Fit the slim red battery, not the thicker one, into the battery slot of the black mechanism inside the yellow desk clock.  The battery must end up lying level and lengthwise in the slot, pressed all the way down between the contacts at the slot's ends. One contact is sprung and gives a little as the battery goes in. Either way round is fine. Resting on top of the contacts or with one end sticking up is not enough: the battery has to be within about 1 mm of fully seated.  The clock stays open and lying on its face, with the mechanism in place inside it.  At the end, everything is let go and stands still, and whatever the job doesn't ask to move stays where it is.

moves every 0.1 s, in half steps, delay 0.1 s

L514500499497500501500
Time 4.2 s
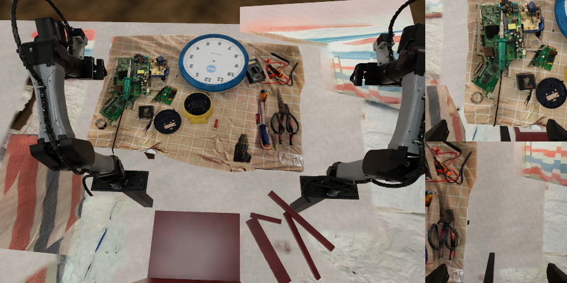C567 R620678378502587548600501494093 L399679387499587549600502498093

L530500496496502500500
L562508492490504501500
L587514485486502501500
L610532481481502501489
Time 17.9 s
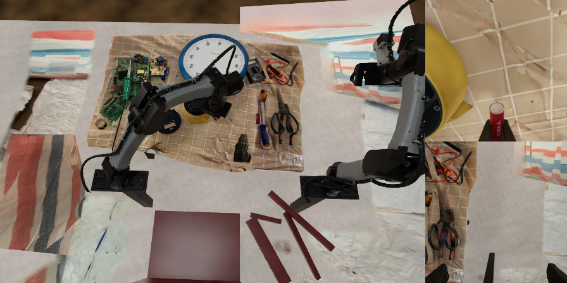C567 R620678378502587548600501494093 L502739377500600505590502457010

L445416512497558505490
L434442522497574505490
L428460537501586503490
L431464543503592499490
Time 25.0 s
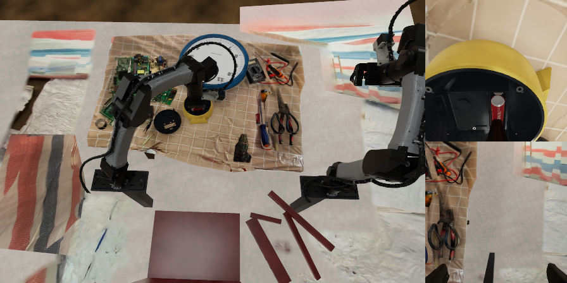C567 R620678378502587548600500494093 L480742391502600502505502400000

L503512499
L501516498
L499522497
L500524496
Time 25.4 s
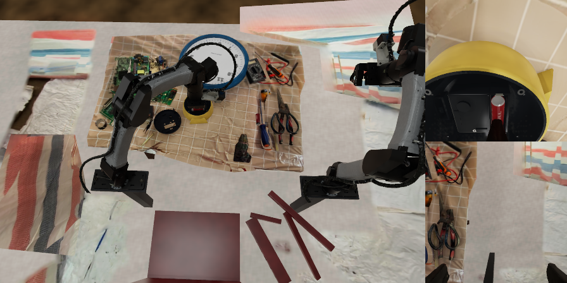C567 R620678378502587548600500494093 L480744391502600503505503400000

L499524495
L497528494
L497532494
L497538494
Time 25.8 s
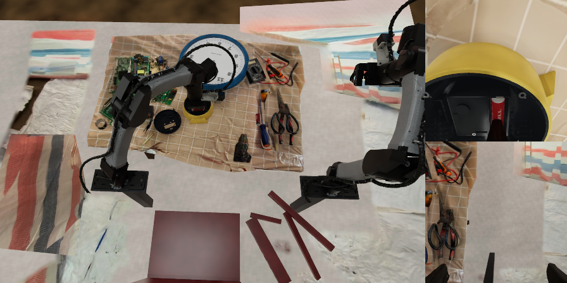C567 R620678378502587548600500494093 L480744391504600504505504400000

L500500500500500500500
L500500500
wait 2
L502486501
L502470501
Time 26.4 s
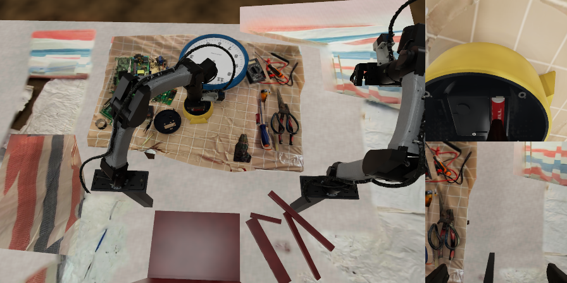C567 R620678378502587548600500494093 L480744391504600504505504400000

L503446502501500498514
L503426502501500498506
L502416501500500500528
L500410500500500500523
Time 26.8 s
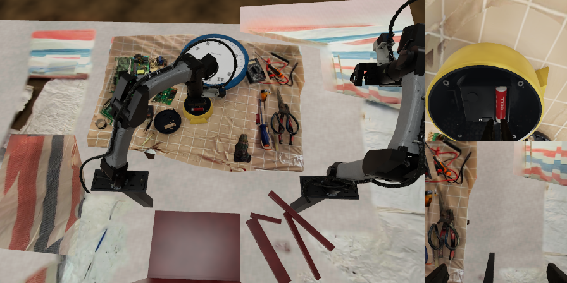C567 R620678378502587548600500494093 L482735393505600506505505400015

L496428495499500502534
L492452491495500504520
L488476489494500506510
L492490491495500504500
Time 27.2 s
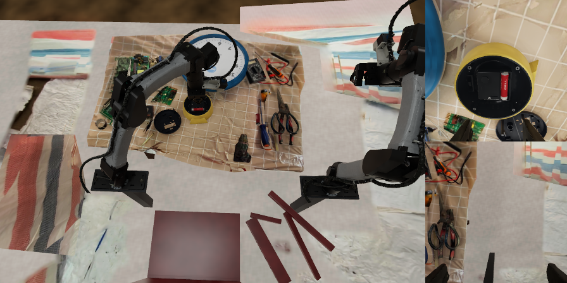C567 R620678378502587548600500494093 L483725393506600506505506400049

L493498492
L496500495
hold
hold
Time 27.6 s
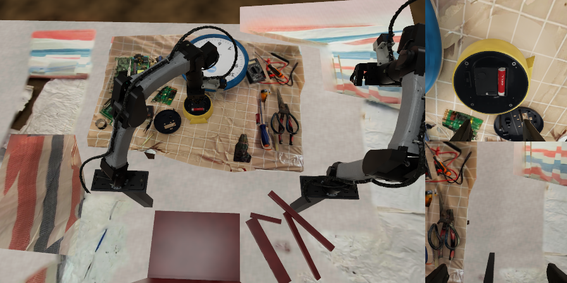C567 R620678378502587548600500494093 L482725392505600505505505400049

hold
hold
hold
hold
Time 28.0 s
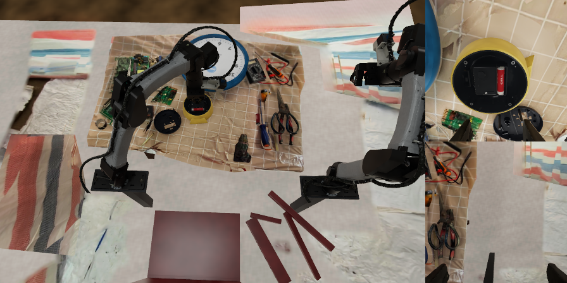C567 R620678378502587548600500494093 L482725392504600505505505400049

hold
hold
hold
hold
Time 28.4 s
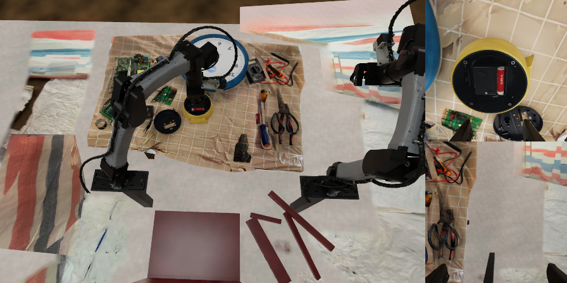C567 R620678378502587548600500494093 L482725392504600505505505400049

hold
hold
hold
hold
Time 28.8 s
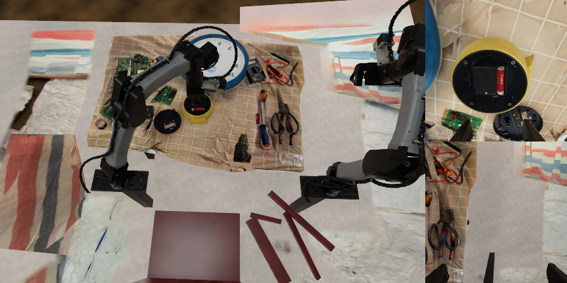C567 R620678378502587548600500494093 L482725392504600505505505400049

hold
hold
hold
hold
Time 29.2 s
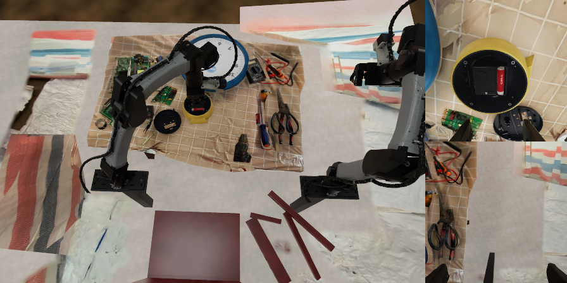C567 R620678378502587548600500494093 L482725392504600505505505400049

done
